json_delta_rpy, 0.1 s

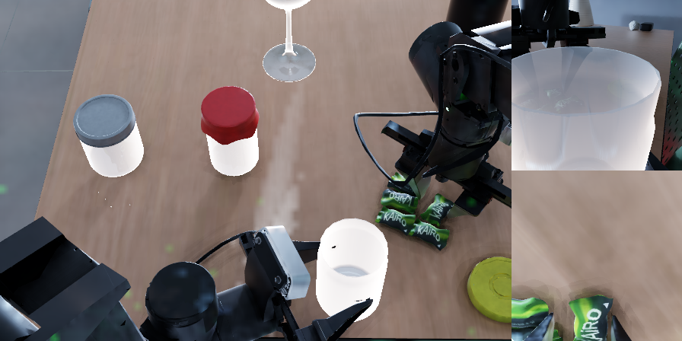R 449 -159 19, 3 2 -100, -61 -79 -3, 36. L 332 -41 52, 43 -90 -4, -90 -43 -1, 71. Camera -1 5 705, 58 6 -81, 4 -100 -5

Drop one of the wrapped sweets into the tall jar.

{"right": {"position": {"x": -0.7, "y": 0.0, "z": -0.7}, "grip": 0.41}, "left": {"grip": 0.34}}
